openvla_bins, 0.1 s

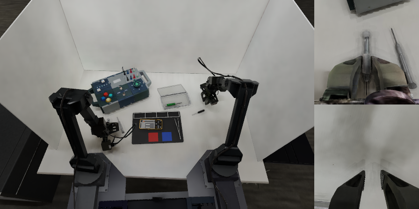R 309 -16 1122, 0 57 82, 34 78 -53, 21. L -290 133 1037, -10 3 99, 99 -13 10, 14. Camera 961, 0 -55 -84

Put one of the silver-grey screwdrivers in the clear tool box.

126 125 118 128 128 127 76 129 119 117 128 127 132 0
